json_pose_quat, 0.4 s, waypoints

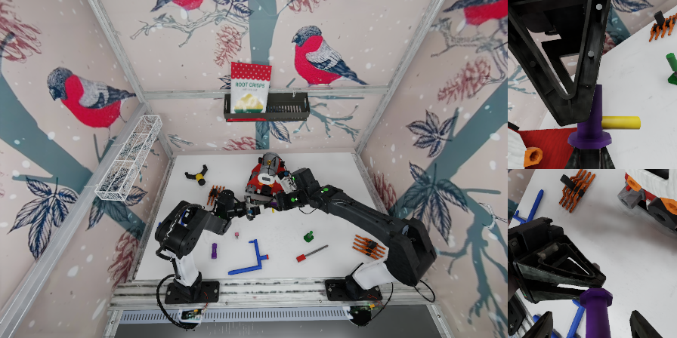R 291 -23 180, 26 67 -70, 49 -71 -50, 60. L 304 11 146, 23 -96 -13, -77 -10 -62, 14. Camera -124 54 897, 64 1 -77, -1 -100 -2
{"right": {"position": [0.291, -0.023, 0.180], "rotation": [0.325, -0.901, -0.192, -0.215], "gripper": 0.060}, "left": {"position": [0.304, 0.011, 0.146], "rotation": [0.213, 0.400, -0.636, 0.625], "gripper": 0.014}}

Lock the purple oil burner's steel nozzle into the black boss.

{"right": {"position": [0.288, -0.026, 0.171], "rotation": [0.320, -0.905, -0.189, -0.206]}, "left": {"gripper": 0.000}}
